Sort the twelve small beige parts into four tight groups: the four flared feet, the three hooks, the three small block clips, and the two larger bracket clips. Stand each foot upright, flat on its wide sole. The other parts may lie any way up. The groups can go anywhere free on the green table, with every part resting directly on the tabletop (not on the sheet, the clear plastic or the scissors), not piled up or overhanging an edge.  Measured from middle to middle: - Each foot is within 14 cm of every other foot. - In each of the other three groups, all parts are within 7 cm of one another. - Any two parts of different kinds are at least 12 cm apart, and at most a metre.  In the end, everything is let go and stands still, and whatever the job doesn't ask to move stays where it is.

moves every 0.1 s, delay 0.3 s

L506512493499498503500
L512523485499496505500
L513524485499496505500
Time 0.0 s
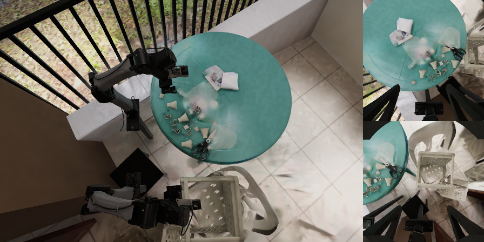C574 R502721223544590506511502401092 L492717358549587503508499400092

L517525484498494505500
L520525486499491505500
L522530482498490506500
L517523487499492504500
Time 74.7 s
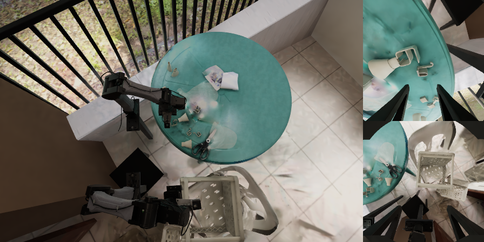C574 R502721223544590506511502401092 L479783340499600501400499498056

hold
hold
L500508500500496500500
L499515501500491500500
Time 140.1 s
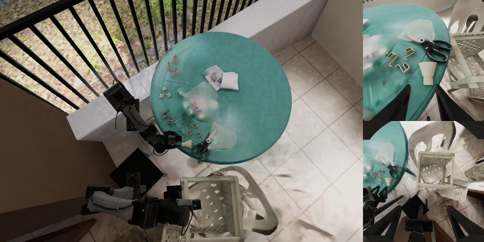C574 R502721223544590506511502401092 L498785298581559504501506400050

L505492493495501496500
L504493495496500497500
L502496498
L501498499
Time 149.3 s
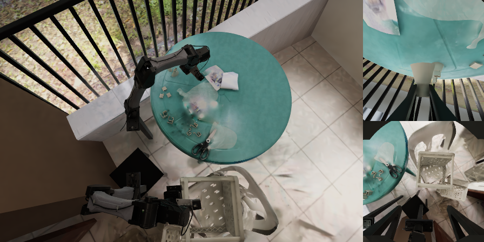C574 R502721223544590506511502401092 L507764411490592538428520433024

L479516525503506522490
L479524522503507522490
L482530523504507522490
L485525520503506518490
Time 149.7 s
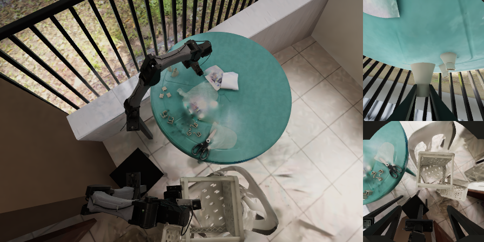C574 R502721223544590506511502401092 L507765423482587545423516438024

L487524514503504514490
L489521507503503511490
L489523503502502510490
L488525500501502511490
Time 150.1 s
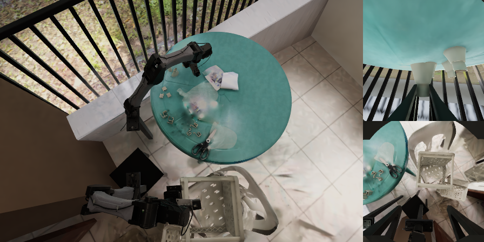C574 R502721223544590506511502401092 L505773429473583549418507443024

L489524499500502510490
L489522498499502510490
L489520497499501509490
L489520496499501509490
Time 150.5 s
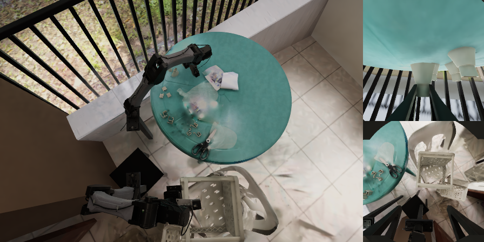C574 R502721223544590506511502401092 L505777431472580553417507445024

L488520495498501509490
L488521495498501509490
L488518495498501509490
L488515494498501509490
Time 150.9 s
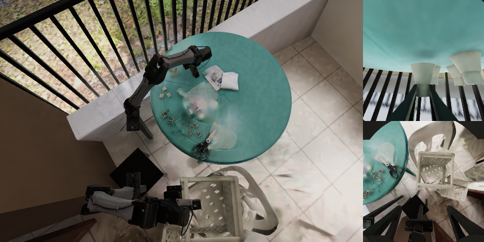C574 R502721223544590506511502401092 L505780431471579554416507445024

L488512494498501508490
L487511494498501509490
L487511494498501509490
L487510495498501509490
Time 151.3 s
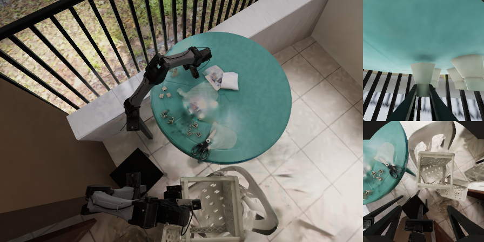C574 R502721223544590506511502401092 L505782432471579554416507445024

L488509495498500508490
L490507496498500506490
L492503496498500504490
L494500497498500503490
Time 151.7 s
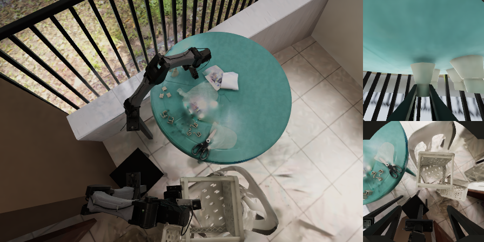C574 R502721223544590506511502401092 L504783431469578554416504446024

L497499498
L499498498
hold
L501498500
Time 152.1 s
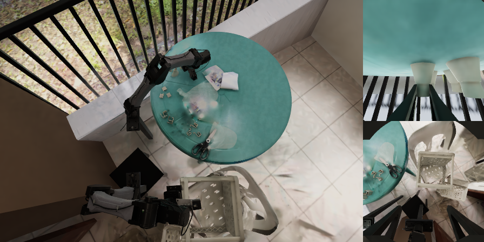C574 R502721223544590506511502401092 L502785430466578553416500446024

L502498501
L502498501
L502498501
L502498501
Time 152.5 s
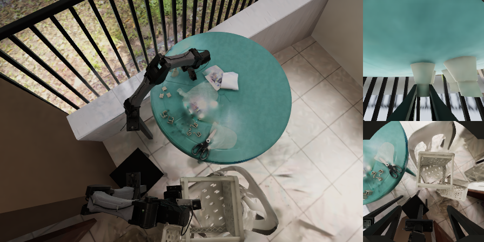C574 R502721223544590506511502401092 L501785430465578552416498446024

L502498501
L502498501
L502498501
L502499501
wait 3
L501500500500500499526
L501500500500500499526
L501500500500500499522
hold
